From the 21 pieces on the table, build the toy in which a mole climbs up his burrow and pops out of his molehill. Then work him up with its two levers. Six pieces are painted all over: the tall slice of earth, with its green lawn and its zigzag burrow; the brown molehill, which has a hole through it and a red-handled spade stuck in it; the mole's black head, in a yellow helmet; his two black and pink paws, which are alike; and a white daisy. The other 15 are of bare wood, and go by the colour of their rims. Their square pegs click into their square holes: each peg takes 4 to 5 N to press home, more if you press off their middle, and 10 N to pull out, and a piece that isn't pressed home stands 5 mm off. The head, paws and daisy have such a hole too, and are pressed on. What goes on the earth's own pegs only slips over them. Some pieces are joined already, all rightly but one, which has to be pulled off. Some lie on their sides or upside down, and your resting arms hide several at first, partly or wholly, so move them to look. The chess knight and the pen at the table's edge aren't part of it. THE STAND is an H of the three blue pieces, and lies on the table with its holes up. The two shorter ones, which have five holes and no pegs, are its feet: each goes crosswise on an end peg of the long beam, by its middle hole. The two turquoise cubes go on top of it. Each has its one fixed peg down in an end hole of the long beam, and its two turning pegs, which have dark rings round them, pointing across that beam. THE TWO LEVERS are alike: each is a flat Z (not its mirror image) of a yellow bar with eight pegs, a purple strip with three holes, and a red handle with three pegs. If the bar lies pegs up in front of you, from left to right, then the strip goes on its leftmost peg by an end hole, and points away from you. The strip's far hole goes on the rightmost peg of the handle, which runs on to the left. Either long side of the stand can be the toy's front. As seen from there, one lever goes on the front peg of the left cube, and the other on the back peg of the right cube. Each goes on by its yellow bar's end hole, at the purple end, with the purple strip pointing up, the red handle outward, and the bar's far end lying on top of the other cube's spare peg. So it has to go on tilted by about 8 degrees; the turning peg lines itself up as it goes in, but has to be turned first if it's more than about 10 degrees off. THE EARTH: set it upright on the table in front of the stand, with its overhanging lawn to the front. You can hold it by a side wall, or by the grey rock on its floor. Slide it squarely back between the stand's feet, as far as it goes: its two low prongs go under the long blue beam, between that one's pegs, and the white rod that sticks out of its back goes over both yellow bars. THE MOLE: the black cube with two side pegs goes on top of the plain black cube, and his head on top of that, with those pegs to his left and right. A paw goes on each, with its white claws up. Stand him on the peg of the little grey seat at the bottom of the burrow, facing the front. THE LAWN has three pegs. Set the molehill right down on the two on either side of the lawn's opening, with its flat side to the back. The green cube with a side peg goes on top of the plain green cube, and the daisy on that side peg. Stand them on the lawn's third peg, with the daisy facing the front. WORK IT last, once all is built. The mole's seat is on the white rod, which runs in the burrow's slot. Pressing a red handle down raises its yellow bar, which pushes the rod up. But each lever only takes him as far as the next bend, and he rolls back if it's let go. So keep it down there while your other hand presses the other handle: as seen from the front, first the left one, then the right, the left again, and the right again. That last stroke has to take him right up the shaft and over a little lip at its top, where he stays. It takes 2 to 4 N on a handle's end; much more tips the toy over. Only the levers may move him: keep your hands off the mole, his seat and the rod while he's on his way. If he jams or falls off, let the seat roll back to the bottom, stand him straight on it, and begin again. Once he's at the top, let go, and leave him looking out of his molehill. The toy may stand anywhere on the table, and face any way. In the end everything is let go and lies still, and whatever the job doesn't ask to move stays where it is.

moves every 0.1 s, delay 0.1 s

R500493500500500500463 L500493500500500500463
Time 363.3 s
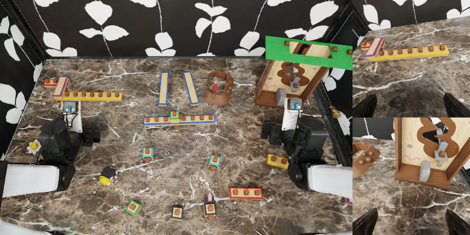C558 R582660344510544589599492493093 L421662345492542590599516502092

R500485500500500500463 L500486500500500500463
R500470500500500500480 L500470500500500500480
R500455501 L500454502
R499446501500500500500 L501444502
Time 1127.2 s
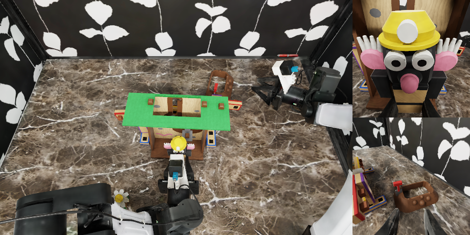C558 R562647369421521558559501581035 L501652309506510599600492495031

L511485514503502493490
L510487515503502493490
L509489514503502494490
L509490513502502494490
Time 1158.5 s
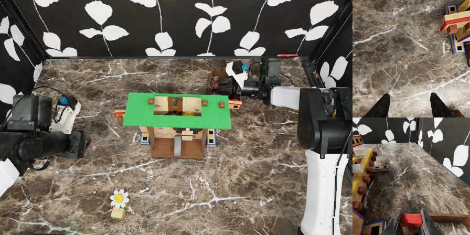C558 R531661378406522525526501597026 L430646317508587549598500482056

R499450500498502498490
R497430503496506494490
R494414507496509490490
R495424508499508492490
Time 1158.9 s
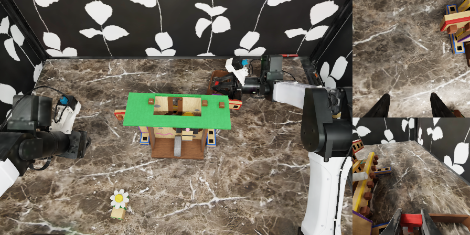C558 R530655377407527526529507596026 L430646317508587549598500482056

R492424504498510491490
R491431500494514489490
R485430499492518487490
R480419496494520486490
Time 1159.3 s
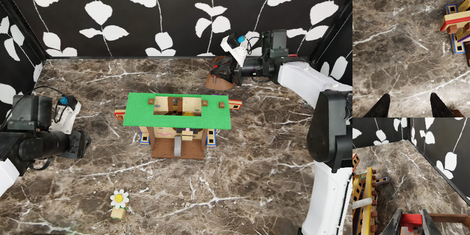C558 R526638379414538533538507592026 L430646317508587549598500482056

R487431496498516490490
R488435493499519491490
R487441490498522490490
R481440487499526490490
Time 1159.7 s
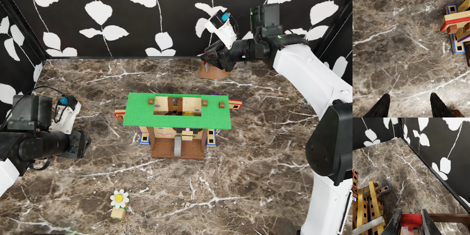C558 R518623377424550541551506586026 L430646317508587549598500482056

R473430483503528491490
R471427477507529493490
R476428477509532495490
R483435479510532498490
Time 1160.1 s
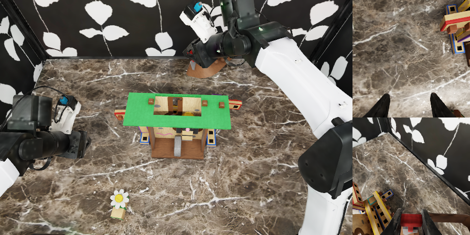C558 R504613371441560553567501574026 L430646317508587549598500482056

R489441481511531500490
R497448486511528501490
R499446484513527503490
R498442481515527505490
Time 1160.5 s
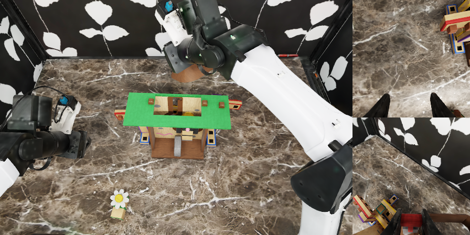C558 R493607363458562567581493558026 L430646317508587549598500482056

R499443482515524506490
R498439478517524508490
R500437477518525510490
R504442481517523510490
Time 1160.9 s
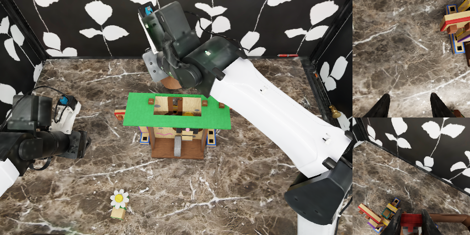C558 R486603355472557577590487542026 L430646317508587549598500482056

R504441476518522512490
R506441474519524513490
R510445480517522512490
R509442475519521514490
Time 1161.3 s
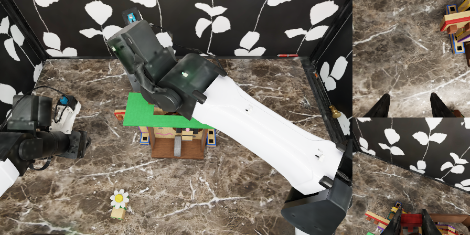C558 R481597346483547587595485527026 L430646317508587549598500482056

R511442473520522515490
R513450478517520514490
R514456476517519515490
R516461477517519516490
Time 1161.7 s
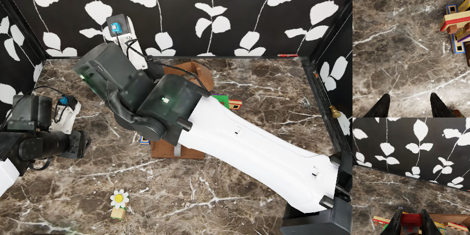C558 R478591337493535593598487513026 L430646317508587549598500482056

R518466484515516514490
R518475490512512513490
R520478496509509512490
R520479499508507512490
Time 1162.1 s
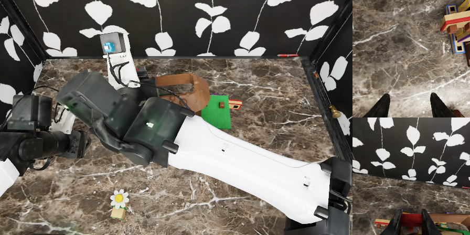C558 R477593332501528596599489503026 L430646317508587549598500482056

R518474500508506512490
R516474500507505512490
R515473500507505511490
R515475500507505511490
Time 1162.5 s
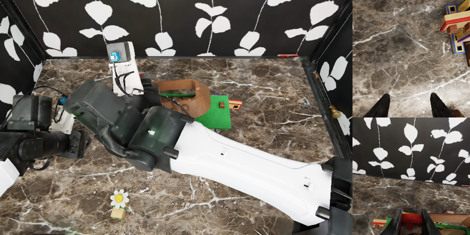C558 R478596332502526596600491501026 L430646317508587549598500482056

R515476500506505510490
R515475500506504510490
R514478500505504508490
R513481500505504508490
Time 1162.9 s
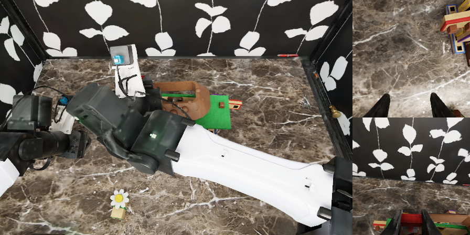C558 R479597332502525597600493500026 L430646317508587549598500482056

R512481500504504507490
R512481501504503506490
R512481501503503505490
R512481500503503505490
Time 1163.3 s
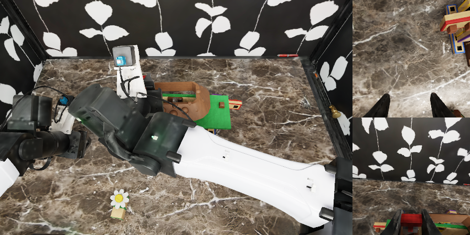C558 R479597332502523597600496499026 L430646317508587549598500482056

R511481500503503505490
R511481500503503505490
R511481500503503505490
R511481500503503505490
R511481500503503505490
R511481500503502504490
R510482500503502504490
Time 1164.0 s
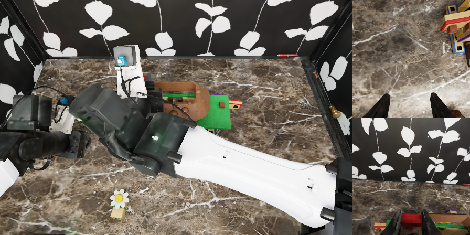C558 R480596332503523597600497498026 L430646317508587549598500482056

R507486499502502503490
R504491500
R502494501
R502494501
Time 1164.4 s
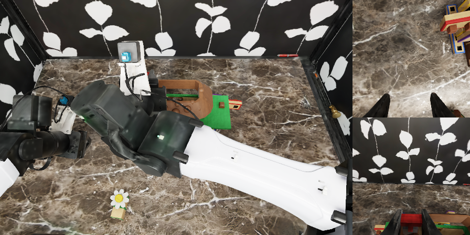C558 R481593331503522598600499497026 L430646317508587549598500482056

R502494501
R502494501
R502494501
R502494501
R502494501
R502494501
R501494501
R501495501
R501497501
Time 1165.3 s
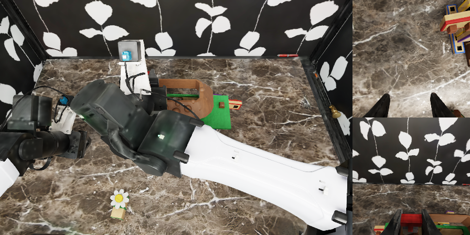C558 R481592331503521598600499497026 L430646317508587549598500482056

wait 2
R501504501
R502509501501501500490
R502513502
R502515501
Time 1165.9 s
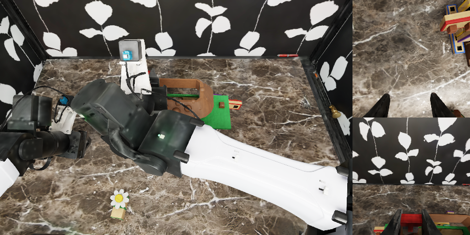C558 R482593331504521598600499496026 L430646317508587549598500482056

R501512501501501501490
R501508501
R501507500
R501508500
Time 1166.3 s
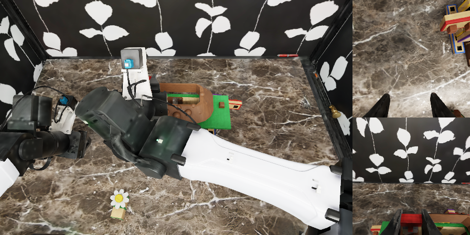C558 R482597332505521598600499495026 L430646317508587549598500482056

R501509500
R500510501
R500510501
R499510501
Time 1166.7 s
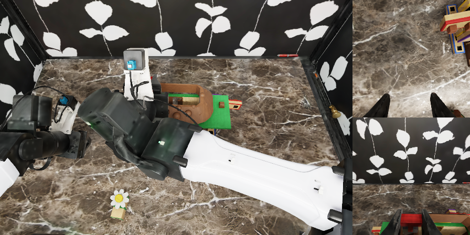C558 R482597332505520598600501495026 L430646317508587549598500482056

R499510501
R499510501
R499510500
R499510501
R499510501
